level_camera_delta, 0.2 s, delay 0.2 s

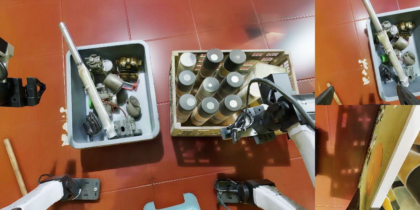R 274 645 94, -11 99 -3, -26 0 96, 14. L -346 488 182, 2 88 47, 100 0 -5, 92. Camera 799, 0 96 26, 100 0 0

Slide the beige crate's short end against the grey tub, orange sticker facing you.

R453478544507478510486 L500500500
